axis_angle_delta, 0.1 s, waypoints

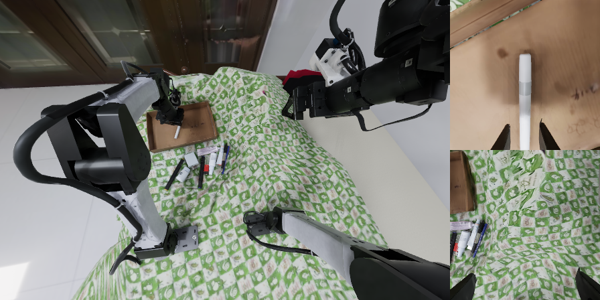R 278 -233 326, 46 1 -89, 0 -100 -1, 92. L 465 151 63, 16 -7 -98, -28 -96 2, 24. Camera 89 17 568, 39 -13 -91, -15 -99 7

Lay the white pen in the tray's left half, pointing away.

right position: 0.0 0.0 0.0
left position: 0.0 -0.1 -0.2; rotation: 0.53 0.69 0.49 0.3; gripper: 2.6
